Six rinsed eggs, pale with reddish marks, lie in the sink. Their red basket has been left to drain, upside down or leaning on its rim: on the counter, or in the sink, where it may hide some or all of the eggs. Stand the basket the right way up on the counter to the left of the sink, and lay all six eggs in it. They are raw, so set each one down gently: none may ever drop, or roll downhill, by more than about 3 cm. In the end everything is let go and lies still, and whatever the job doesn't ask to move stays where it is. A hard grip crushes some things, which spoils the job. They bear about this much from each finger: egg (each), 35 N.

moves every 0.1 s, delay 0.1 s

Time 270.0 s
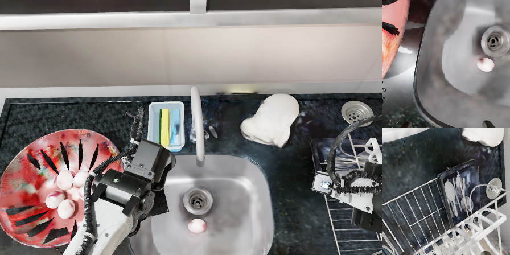C561 R577648302503588548525453585056 L476689308494596526597500523056

L518509498508517500500
L519512500509518499506
L521513505510519498506
L518513504509517498500
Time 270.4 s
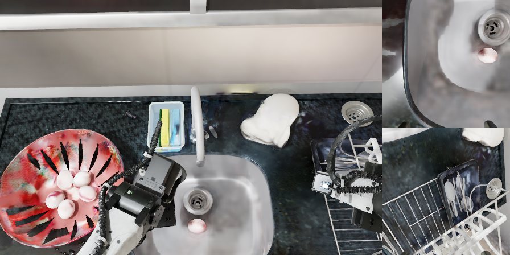C561 R577648302503588548525453585056 L480698305496597526600503505060

L521516504508519498500
L524520506508521498500
L522519505507519498500
L524524504505520498500
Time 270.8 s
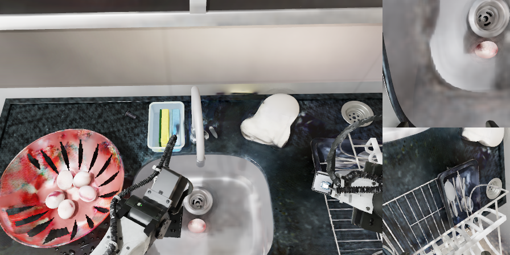C561 R577648302503588548525453585056 L484707303499596528599505487062

L526526506506521498500
L525521506506518498500
L527522505505520498500
L529523507506522497500
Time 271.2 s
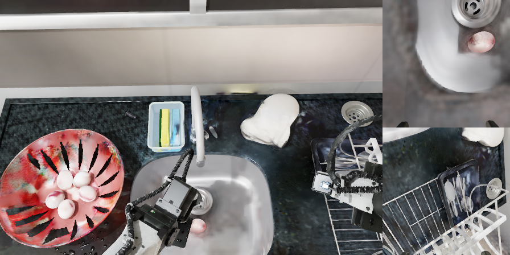C561 R577648302503588548525453585056 L489717302501596527595508469062

L525518507505518497500
L526522507505520498500
L527521509505521497500
L525517508505519497500
